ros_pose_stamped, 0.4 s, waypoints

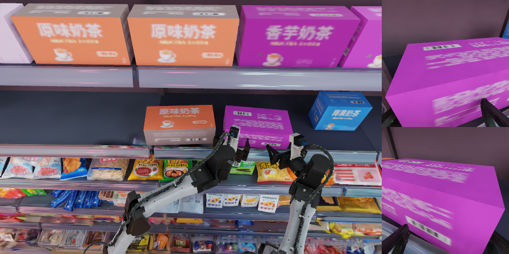R 330 -352 311, 94 35 -4, 35 -94 0, 93. L 351 -181 327, 91 -40 -5, -40 -92 -2, 93. Camera -230 -9 1006, 68 0 -73, 0 -100 0
right_pose: {position: {x: 0.3300, y: -0.3519, z: 0.3107}, orientation: {x: -0.710, y: -0.129, z: -0.681, w: 0.122}}
right_gripper: {position: 0.0932}
left_pose: {position: {x: 0.3507, y: -0.1805, z: 0.3272}, orientation: {x: 0.709, y: -0.154, z: 0.674, w: 0.135}}
left_gripper: {position: 0.0932}

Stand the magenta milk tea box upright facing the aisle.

right_pose: {position: {x: 0.2876, y: -0.3463, z: 0.3074}, orientation: {x: -0.701, y: -0.157, z: -0.676, w: 0.162}}
left_pose: {position: {x: 0.2855, y: -0.2176, z: 0.3187}, orientation: {x: 0.708, y: -0.183, z: 0.663, w: 0.162}}
